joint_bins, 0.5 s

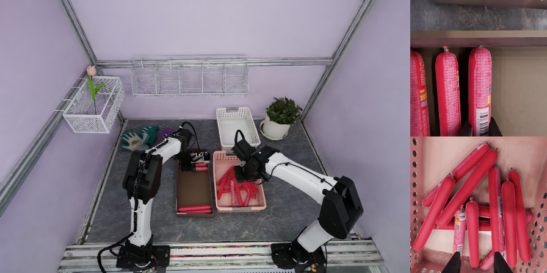R joints 38 94 74 -58 2 29, 275 -102 106, 19 10 -98, 14 -99 -8, 33. L joints -19 120 88 -51 18 68, 377 116 21, 0 -34 -94, -100 -4 2, 15. Camera -113 67 870, 64 -1 -77, -2 -100 0

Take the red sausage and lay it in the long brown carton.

129 143 99 172 127 130 92 128 129 130 128 128 128 33
